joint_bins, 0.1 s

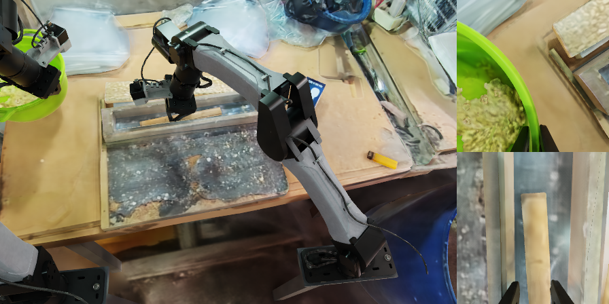R joints 38 148 141 -73 -16 -57, 393 60 55, -5 33 -94, 99 11 -2, 30. L joints 3 101 88 -55 7 32, 410 314 154, 35 -10 -93, -49 -86 -10, 11. Camera -95 0 736, 47 -9 -88, -10 -99 5

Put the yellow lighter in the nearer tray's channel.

125 118 118 127 129 128 89 124 124 132 119 128 131 0
